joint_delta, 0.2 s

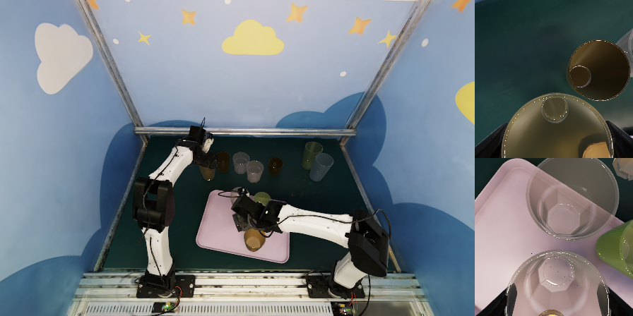R joints 62 97 67 -34 18 33, 233 15 90, 46 20 -87, 41 -91 0, 82. L joints -11 115 98 -43 5 8, 488 197 125, 46 -17 -87, -34 -94 0, 97. Camera -115 65 879, 64 -1 -77, 0 -100 2

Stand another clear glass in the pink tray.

R500500500500500501488 L501493496501500501501
